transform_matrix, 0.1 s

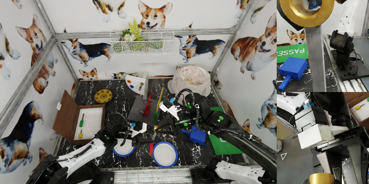R 136 -16 326, -9 93 -36, 85 -11 -52, 24. L 134 7 239, -16 -98 -10, -99 16 -3, 39. Camera -128 69 894, 63 -1 -77, -3 -100 -1
right matrix: 0.523 0.847 -0.093 0.136 0.350 -0.113 0.930 -0.016 0.777 -0.519 -0.355 0.326; gripper: 0.024
left matrix: -0.046 -0.986 -0.161 0.134 -0.089 0.164 -0.982 0.007 0.995 -0.031 -0.095 0.239; gripper: 0.039

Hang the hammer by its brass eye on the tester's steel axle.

right matrix: 0.501 0.860 -0.093 0.134 0.332 -0.092 0.939 -0.016 0.799 -0.502 -0.331 0.335; gripper: 0.000
left matrix: -0.013 -0.987 -0.163 0.135 -0.118 0.163 -0.980 0.006 0.993 0.006 -0.119 0.231
